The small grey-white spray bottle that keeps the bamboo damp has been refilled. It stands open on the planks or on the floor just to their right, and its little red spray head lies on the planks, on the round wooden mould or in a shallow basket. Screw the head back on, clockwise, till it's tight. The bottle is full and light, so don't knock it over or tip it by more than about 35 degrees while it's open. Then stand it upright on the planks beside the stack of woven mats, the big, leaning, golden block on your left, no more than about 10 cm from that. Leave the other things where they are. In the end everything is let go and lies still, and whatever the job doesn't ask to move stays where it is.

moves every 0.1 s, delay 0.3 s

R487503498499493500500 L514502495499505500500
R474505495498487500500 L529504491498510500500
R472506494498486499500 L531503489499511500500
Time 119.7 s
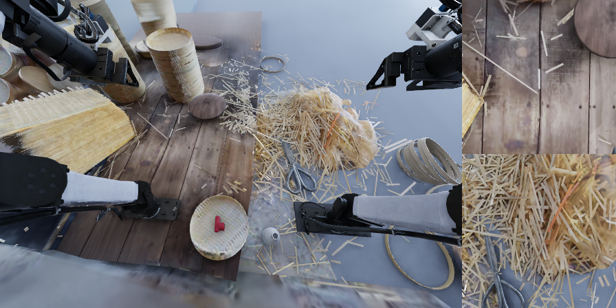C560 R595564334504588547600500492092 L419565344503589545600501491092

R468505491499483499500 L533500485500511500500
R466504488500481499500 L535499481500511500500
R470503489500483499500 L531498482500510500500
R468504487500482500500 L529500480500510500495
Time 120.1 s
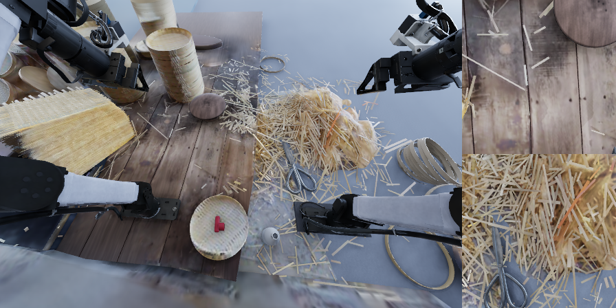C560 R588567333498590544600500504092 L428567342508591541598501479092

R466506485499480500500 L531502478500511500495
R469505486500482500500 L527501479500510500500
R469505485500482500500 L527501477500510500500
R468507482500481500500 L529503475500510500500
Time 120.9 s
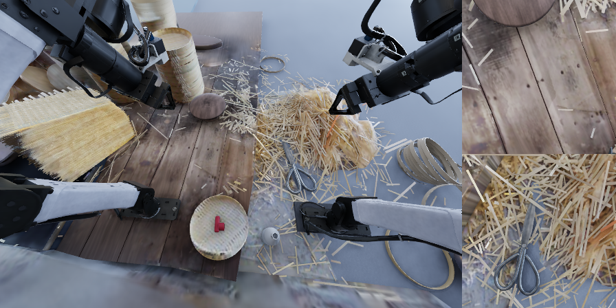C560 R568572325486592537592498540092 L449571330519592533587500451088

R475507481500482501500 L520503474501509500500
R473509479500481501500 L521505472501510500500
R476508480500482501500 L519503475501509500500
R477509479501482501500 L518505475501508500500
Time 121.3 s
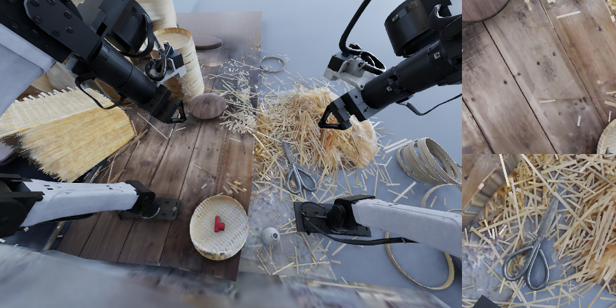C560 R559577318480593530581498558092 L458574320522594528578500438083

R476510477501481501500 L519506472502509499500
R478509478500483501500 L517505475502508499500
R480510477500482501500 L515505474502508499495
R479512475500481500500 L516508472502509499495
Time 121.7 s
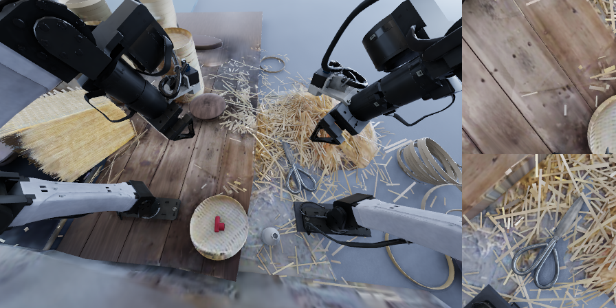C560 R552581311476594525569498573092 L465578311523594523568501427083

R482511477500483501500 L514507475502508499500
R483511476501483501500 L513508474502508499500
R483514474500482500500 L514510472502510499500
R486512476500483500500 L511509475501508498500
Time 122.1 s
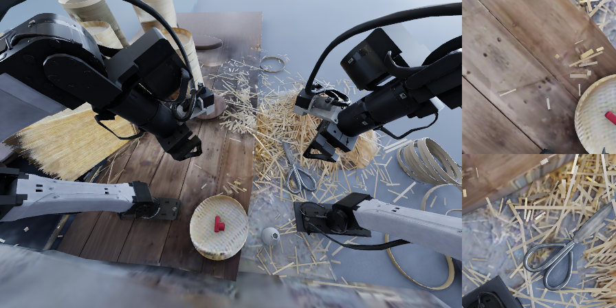C560 R547585304474595519556499583092 L470581302524595519559501419079

R487513476500483500500 L510511474501509498495
R487515475501482500500 L511512471502510498495
R489513477500484500500 L509511474502509499500
R490514476500484500500 L508513474502509499500
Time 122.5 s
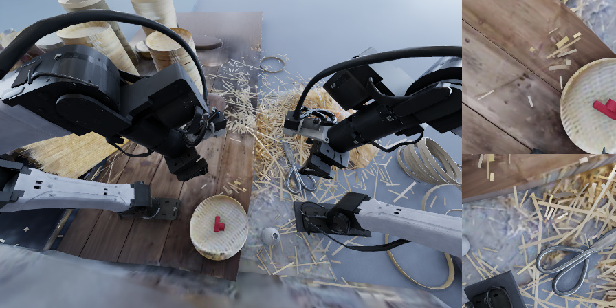C560 R542591294472595512537499593092 L475587292526595516546502411075

R489517474501482500500 L509516473502509499500
R492515477501484500500 L507515476501508499500
R493516477501484499500 L507517476501509499500
R493518476501483499500 L507521474502510499500
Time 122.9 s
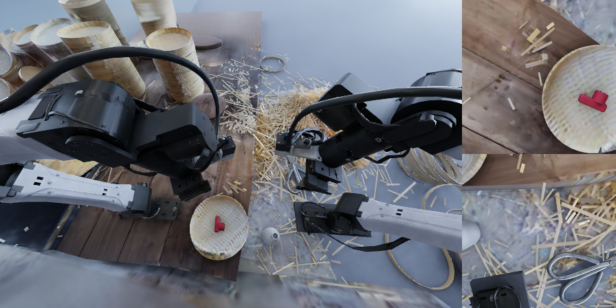C560 R538596286472596506519500598092 L478593282526596513533503406074

R495517478500485499500 L505519477502510500500
R496518478501484499500 L504523479502510500495
R494519476501482500500 L505526478502511500495
R496518479501484499500 L503525481502510501500
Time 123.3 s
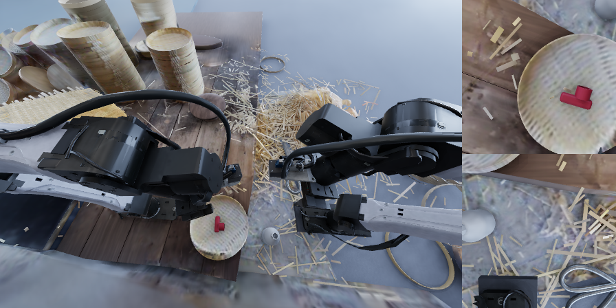C560 R536602278473596500501500600092 L479600273528596510520504402073

R497519479501484499500 L502527483502510501500
R497520480501484499500 L503527485502511500500
R498520481501485499500 L501527485502512500500
R499513488501490500500 L500517490502509500500
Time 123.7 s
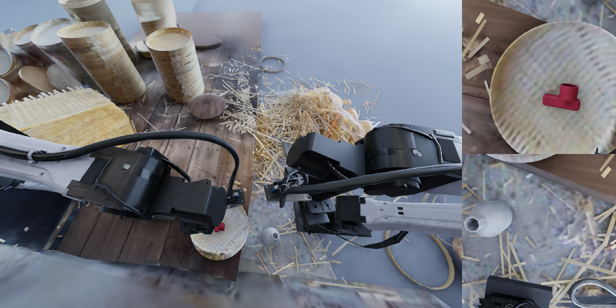C560 R534609270475597495482500598092 L481610267528596507509505401070

R500511491500491500500 L500513493501506500500
R499511492500492500500 L502513494501504499500
R499512491500491499500 L502514494501504499500
R499510491500492499500 L501513495501503500500
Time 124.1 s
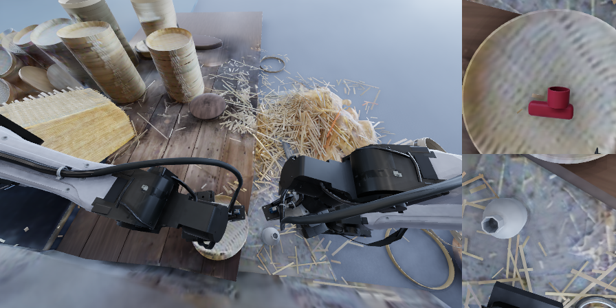C560 R534613266477597493472500596092 L480616265528596506502506400070

R500508492500493500500 L501510496
R500508493500493500500 L501508496
R499507493500494500500 L501508496501502499500
R499507493500494500500 L502507497
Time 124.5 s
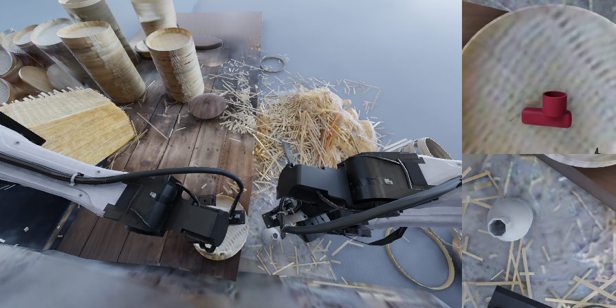C560 R534616264478597492466500594092 L481621263527596506500506400070

R499507494500494500500 L502507497
R500505496500495500500 L502504498
R500503497500497500500 L502502498
R500502497 L502500499
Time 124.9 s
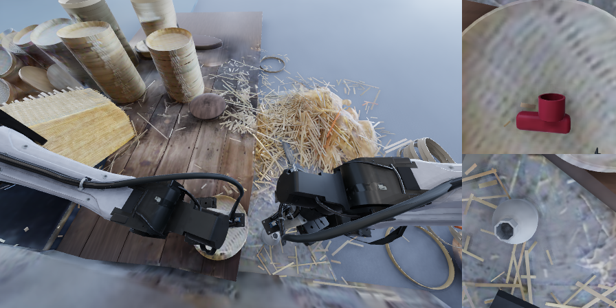C560 R534619262479597491461500592092 L480624262527596505498506400070

R500502497 L502500499
R499501498 L502499499
R499501498 L502499499
L502499499
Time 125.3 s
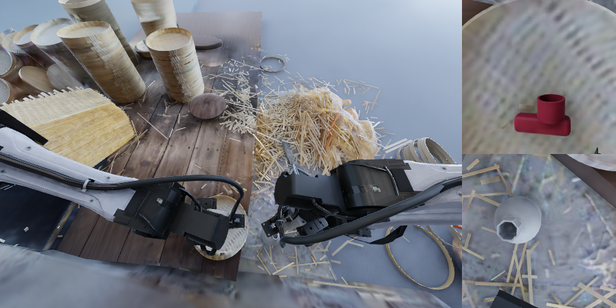C560 R534619262480597490460501591092 L480624262527596505498506400070

L502499499
hold
hold
hold
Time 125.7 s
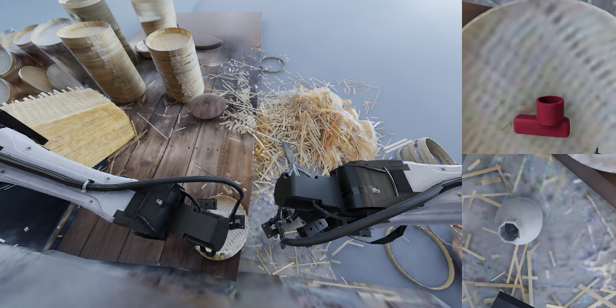C560 R534620261480597490459501591092 L481624262528596506497507400070

R495510493499493502500 L502506500497500498500
R490520485498487503500 L503512500494500497500
R491528481497482502500 L500518501492501498500
R493531480496480500500 L499518500490501498500
R494533481496479500500 L498518497492502499500
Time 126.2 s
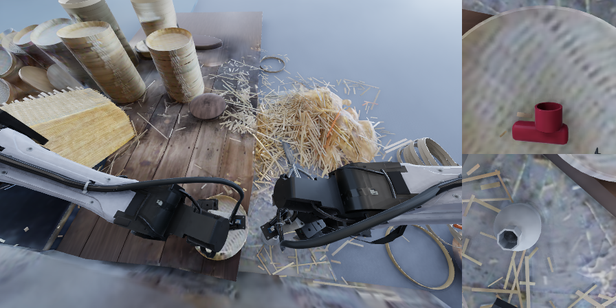C560 R531622260475596490454498589092 L482626262531595505499506400070

R495533481495478501500 L497518496494503500500
R496534482495477502500 L497516497496503501500
R497535483495477501500 L496515499497502502500
R500528486496483500500 L496511499498502502500
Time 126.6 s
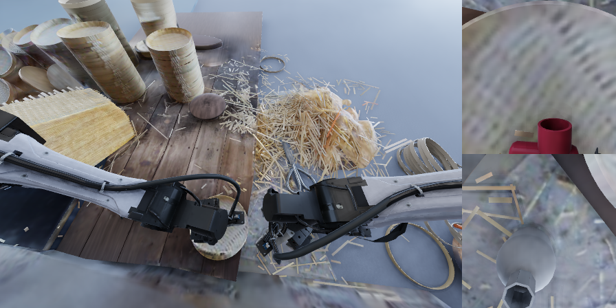C560 R527635254476595481435499576092 L483633262535594499499499400070

R502521488497490499500 L497509499498502502500
R502510491498495499495 L498506499498502502495
R502504494498497499495 L498503499498501502495
R501501497498499499492 L498501499498501501492
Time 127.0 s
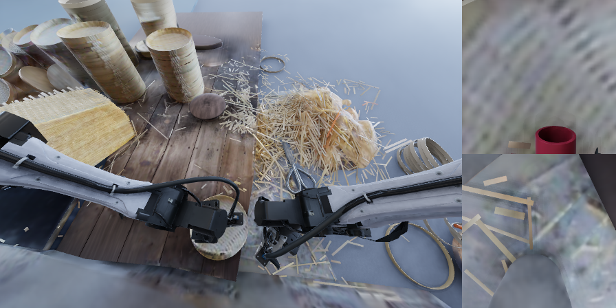C560 R526644250478595476424499565091 L482636262534594498499498400068

R501501497498499499492 L499501499498501501492
R501501498498499499492 L499501499498501501492
R500500498498499500492 L499501499498501501492
R500500498498500500492 L499501499498501501492
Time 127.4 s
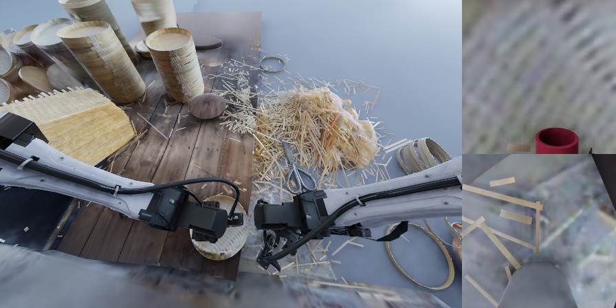C560 R526645250479595475423500564081 L482637262534594498499498400057

R500500499499500500492 L499501499499501501492
R500500500499501500492 L499501499500501500492
R500500500500501500492 L499501499500501500495
R501500500500500500492 L499501499500501500495
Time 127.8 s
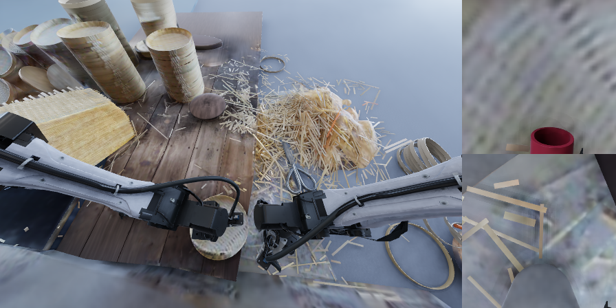C560 R526645249480594474422501563069 L482637262533594497498497400050

R501500501500501500492 L499501499500500500506
R500500501500501500492
R500500500500500500492
R500499500500500500492
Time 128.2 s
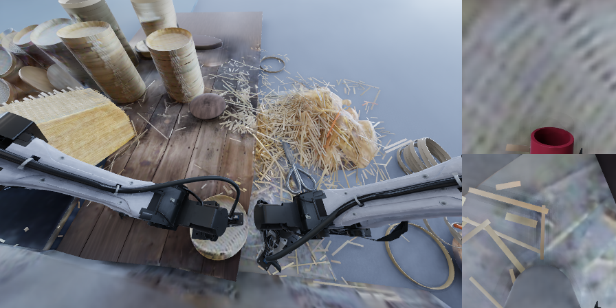C560 R527645249480594474422501563057 L482637262533594497498497400050

R500500500500500500492
R500500500500500500495
R500500500500500500495
R500491500500500500506 L499491500
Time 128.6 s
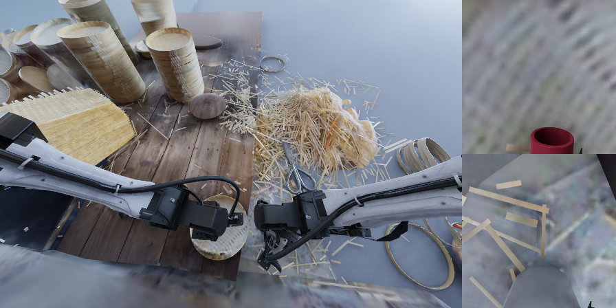C560 R527645249480594474422501563053 L482637262533594497498497400050

R500482500 L499481500
R496465502 L500465501
R485451504500500506500 L506451501499500497500
R479441510500500509500 L514438504498500493500
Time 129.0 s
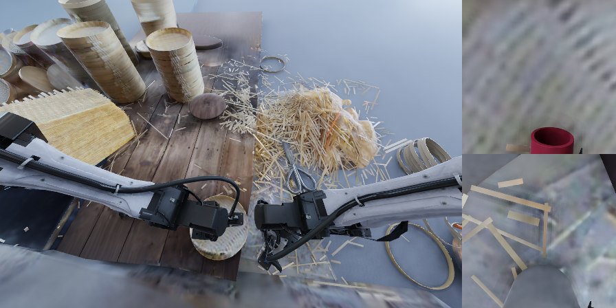C560 R531644249486595474422506563053 L479636263529596497498498400050

R482440516500500508500 L514434508498500492500
R484457512500499508500 L513451506499500492500
R484474505500497508500 L513469501499501492500
R489486501500497505500 L508482500500501495500
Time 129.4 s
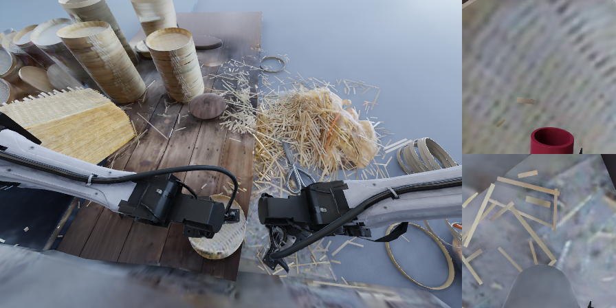C560 R531630252486596474424506565053 L478623265527596497499497400050

R491489501500498504500 L507485500500500496500
R490489501500499504500 L507485500500500496500
R490489501500499504500 L508485500500500496500
R492492500499499503500 L507487500500500496500
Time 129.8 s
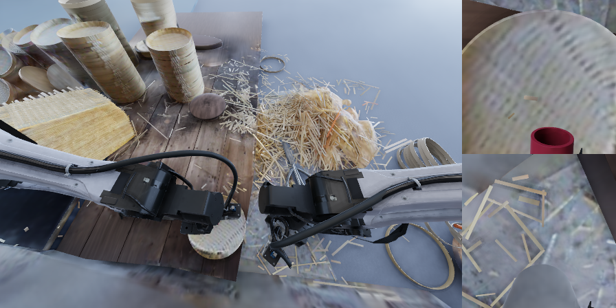C560 R529626253483595474423503563053 L479619265530595496498497400050

R496496500 L504491501
R499498500 L502496501
L501498501
hold
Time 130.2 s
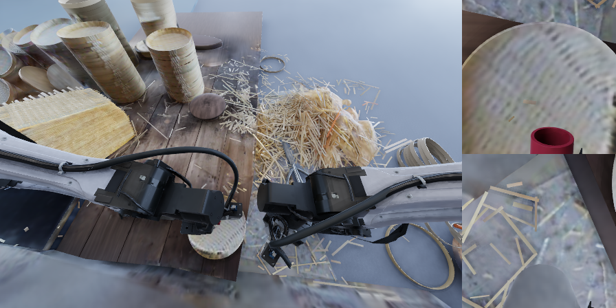C560 R527624253480594473422501563053 L481616265533594496498496400050

hold
hold
hold
R500499510500505500500 L501499516500493500500
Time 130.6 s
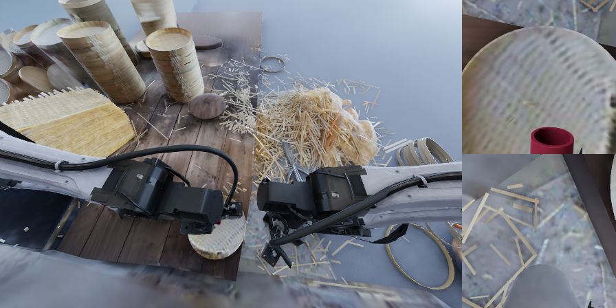C560 R527624254480594473422502563053 L481616265533594496499496400050

R500498519500509500500 L503498531500485500500
R499498517501507500500 L502498526500487500500
R497496522501508501500 L501496527500487500500
R496495529501511501500 L500496533500484500500
R497497524501509501500 L500497527500487499500
R495497525500510500500 L498497528499486499500
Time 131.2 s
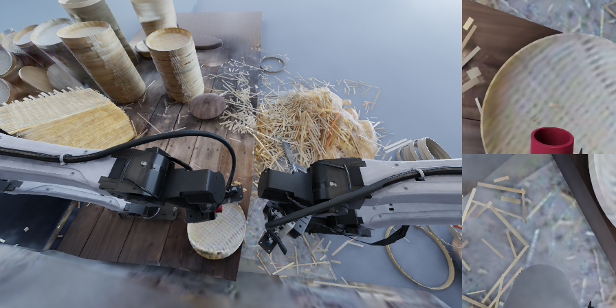C560 R526623259478594475429502570053 L481615274532595501513497401050

R493497530500512500500 L495496533499483500500
R493498525500510500500 L496497526499487500500
R491497526500510500500 L495496526500487499500
R488497530500513500500 L491497530499484500500
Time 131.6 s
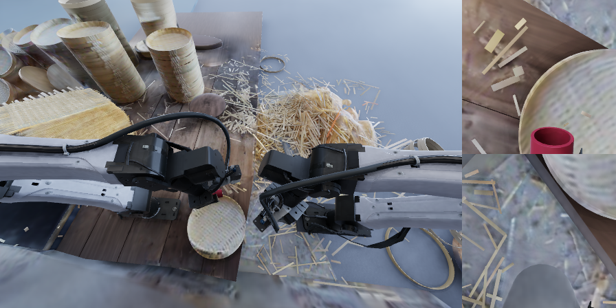C560 R524621270474594479440501580053 L480614285532595507532497405050

R489497524501510500500 L493497524499487500500
R487498525501512500500 L491496525499486499500
R483498530501515500500 L488497529499483500500
R486499526501513500500 L490498522499487500500
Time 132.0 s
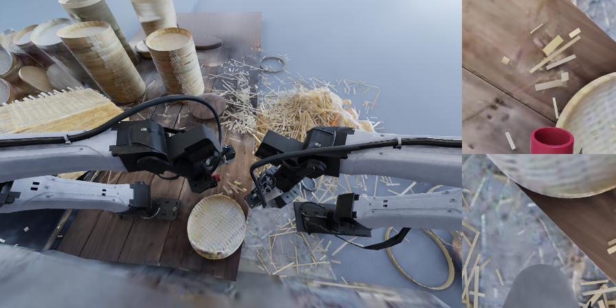C560 R520620279472594482451502587053 L478613296530595513549497413050

R485499526501514499500 L489497522499486499500
R482499530501517499500 L484497527498483500500
R485500526501514499500 L487498521498486500500
R484500527501516498500 L486497520498485499500
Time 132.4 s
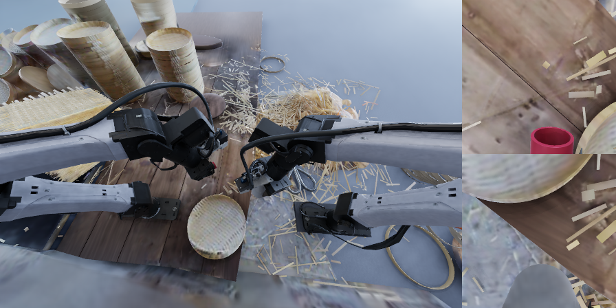C560 R516619286469594485460502592053 L474612303528595517561496421050

R481500529501518498500 L481499523497482499500
R484500524502515499500 L485499518497486499500
R483501525502517499500 L484498517497485499500
R479501528501518498500 L480498519496483499500
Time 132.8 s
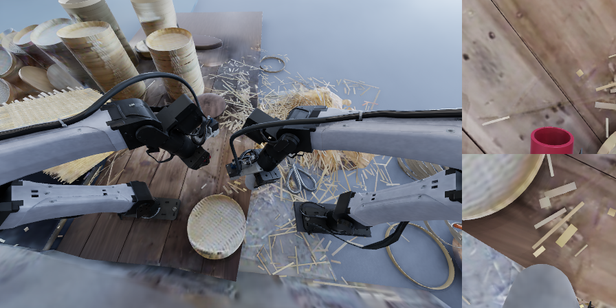C560 R509618295467594489474502597053 L468610312524595522575496434050

R482501524501515498500 L485499515497486499500
R481502525501517498500 L483499515497485498500
R477501527502519498500 L478500516496482498500
R481501523502516499500 L483500512496486498500
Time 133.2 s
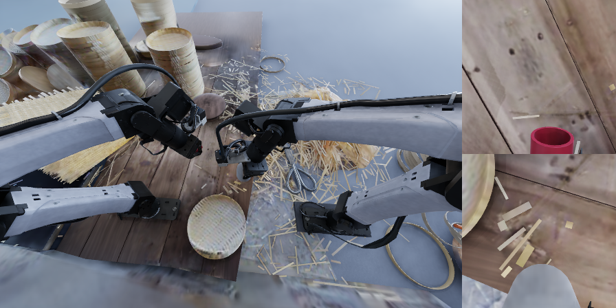C560 R502618302466594494488502599053 L461609318520595525586495449050

R480503523502517498500 L482499511496485498500
R476503525501519498500 L478499513495483497500
R481503521502516498500 L483500510496486498500
R479504520501517498500 L482500509496485497500
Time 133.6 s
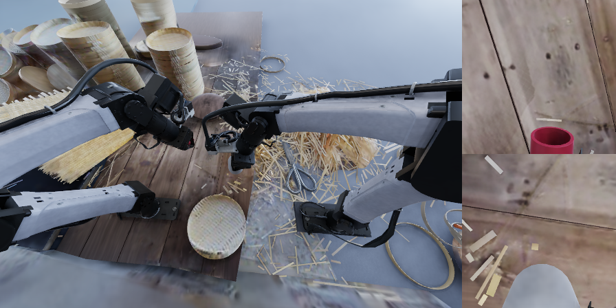C560 R494618310466594499504502600053 L453608324516595526594493466050

R474503521502519498500 L477500509495482497500
R465504525502521498500 L470498510495478496500
R465508523501522498500 L470498509495478495500
R465509523501523498500 L472498507495478494500
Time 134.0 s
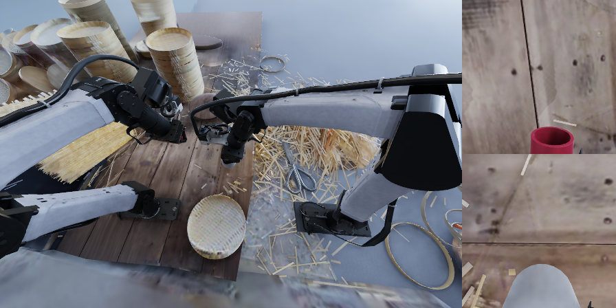C560 R485618318466594505520502598053 L444606327512596526599491485050

R465509522501524497500 L473498506494478493500
R477507515502518498500 L484500503495485494500
R477509514502517498500 L486500502496485494500
R474509516502518498500 L483499501495483493500
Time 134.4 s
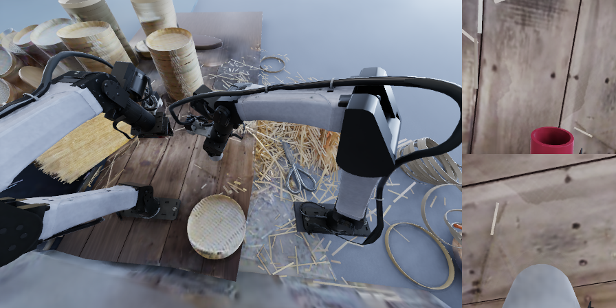C560 R474620325468594510537503593053 L434605330510596525599488508050

R468512518503514498500 L478498500495479491500
R471517515503510498500 L479498500495478490500
R477521512503506498500 L483499498495479489500
R481523509503504498500 L486498498494479488500
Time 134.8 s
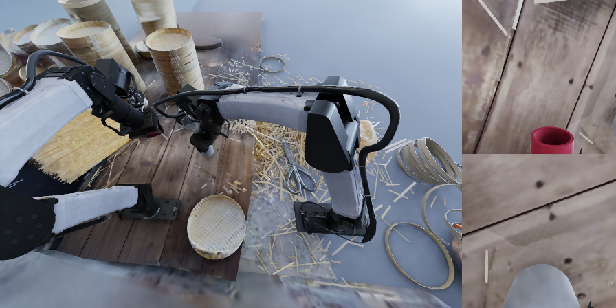C560 R465621330470594514550503586053 L426604330509597524595484527050

R489521505502503497500 L489499498494480486500
R494519501502503497500 L492498499495480485500
R498515500503502498500 L497498499495480484500
R499518499503502498500 L501498499494481483500
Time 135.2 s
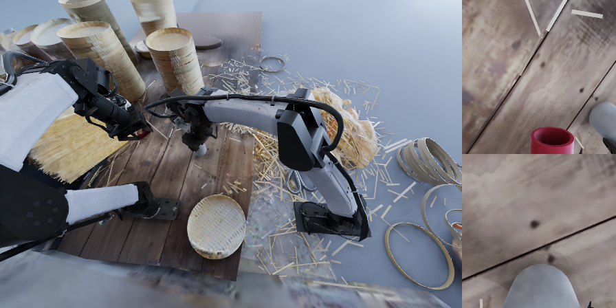C560 R458628334471594515553503585053 L419602329513597521584478549050

R501520498502502497500 L506498500494482481500
R505522495501502495500 L509499501494482480500
R505521495501502495540 L514499502494483478500
R506521495501502495540 L518499504493484477500
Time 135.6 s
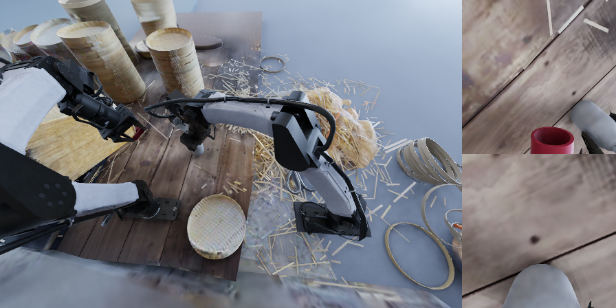C560 R456628335468593517554503584053 L417601327524595519567470568050

R507516494505502501520 L522498505493486476500
R507511494509502508500 L525498506492486476500
R513500491511502511500 L528498506491487475500
R517497489512502512500 L531498506490488475500
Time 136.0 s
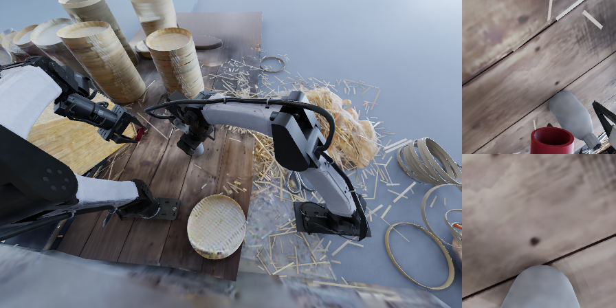C560 R455631336463591520554503584091 L421601328540590517549464579050

R517497489512502513500 L534499506489490474500
R518496489512502514500 L537500505488491474500
R518497488512502514500 L540501503486492474500
R518498488512503514500 L542502500484493474500
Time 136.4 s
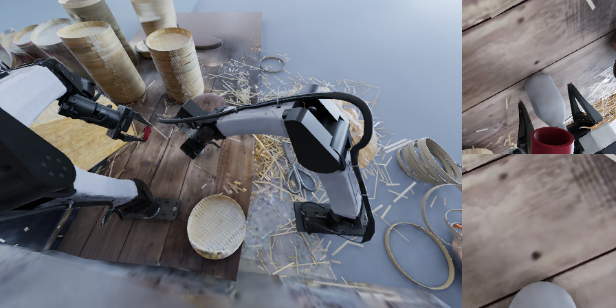C560 R456629335447579530553503585091 L427600329554583516534462586050

R518499488512503514500 L543505497481494474500
R518499488512503515500 L543505497480494474500
R518501489512503515500 L542505496479494475500
R518503489512503514500 L542504496479495475500
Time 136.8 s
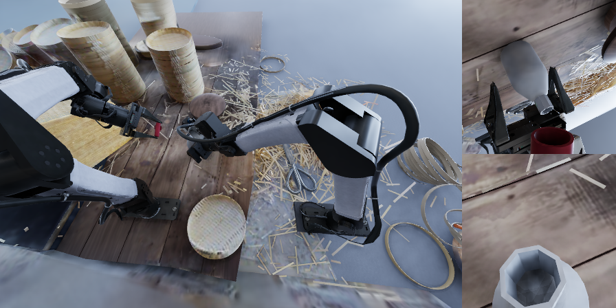C560 R458627333431560541553503585091 L437599331570571510522465591050

R515506490507503507500 L530504497484496481500
R515515490505503504500 L527503496484496483500
R515518491506503506500 L526503496484497485500
R515522491506503505500 L527505495483497485500
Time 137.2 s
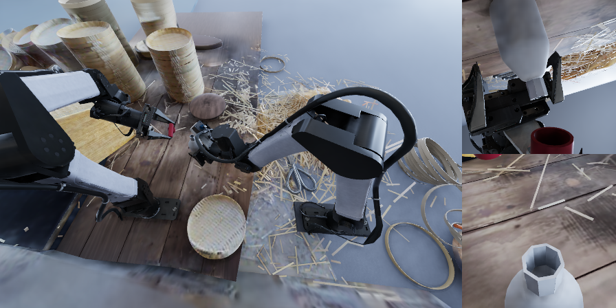C560 R461622332420536548552503585091 L447600331582557501514478597050

R515528491502503499500 L520505495486497488500
R513524492501503499500 L518504494487497489500
R512517493502503501500 L517504495488498490500
R512518493502503501500 L517505494487499491500
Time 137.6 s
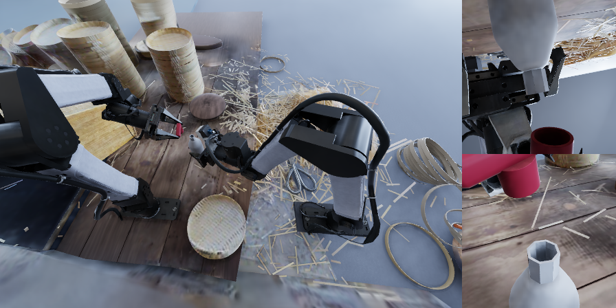C560 R462622331416522550552502585091 L453600332588547497510487599050

R512521493501503500500 L516505494487499491500
R512520493501503500500 L516505494488498491500
R511519493501503501500 L515505494488498491500
R511519493 L514505493488498492500
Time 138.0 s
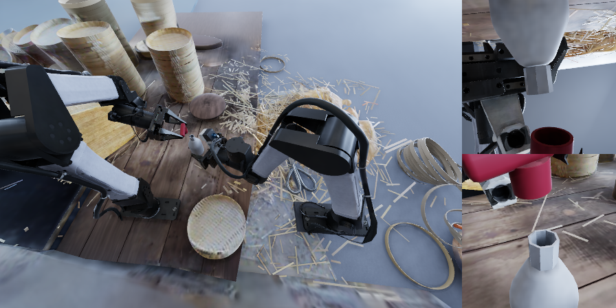C560 R463622330415513551552502585091 L456600332590542494510492599050

R510519494499503497500 L510505494490499494500
R510516494499503497500 L508504494492499495500
R509514494499503497500 L506504494493499496500
R509516494498503496500 L506504494493499496500
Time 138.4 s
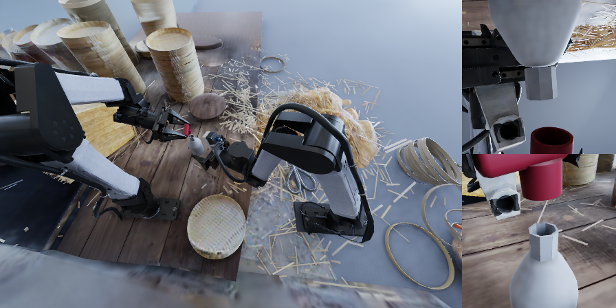C560 R464623330415510552552502585091 L458600332592539493509496599050

R509516494498503496500 L506504494493499496500
R507512497499502497500 L506504494493499496500
R504507499 L505504495494499497500
R502503500 L503503497497499498500
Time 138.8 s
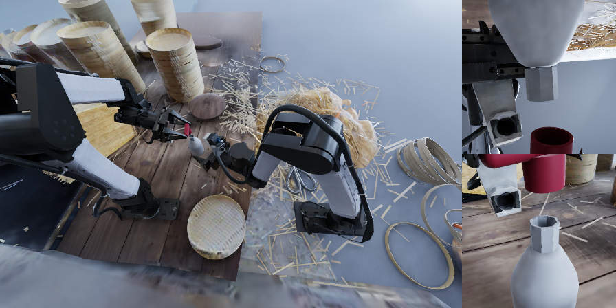C560 R465625328415511552553501585091 L458601332592538493509497600050

L502501499
hold
hold
hold
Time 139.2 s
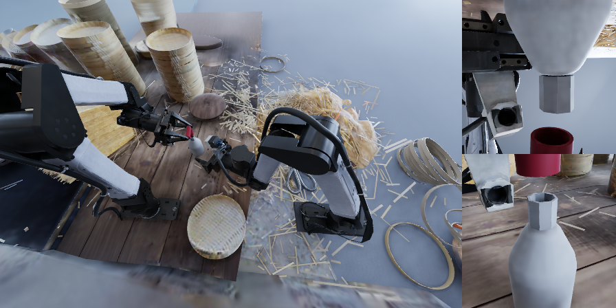C560 R466626328416512554554501584091 L460601331593535492508501600050

hold
L499503501
L498505503
L498507502
L498508502
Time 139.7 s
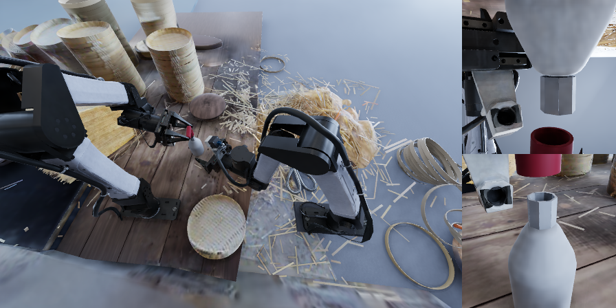C560 R466626328416512554554501584091 L460601331593535492508502600050

L498509501
L498510500
L498510500
L498510500
